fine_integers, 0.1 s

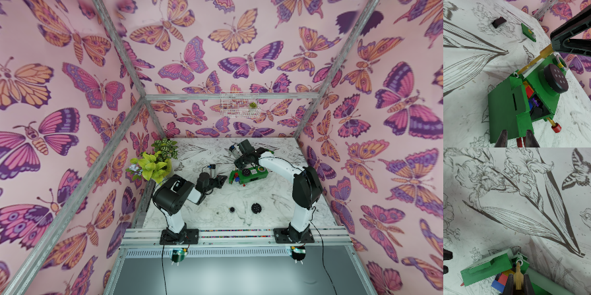R 381 -20 138, 35 35 -87, 71 -71 0, 10. L 316 56 83, 57 -76 -31, -47 -61 64, 17. Camera -114 77 889, 65 0 -76, -1 -100 0
38051,-2028,13847,-26416,-10975,-7084,989,31558,5551,8282,20050,-1962,9880,1663

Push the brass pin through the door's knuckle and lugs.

38150,-2028,13532,-26430,-10885,-7087,0,31533,5547,8269,20047,-1980,9857,1742
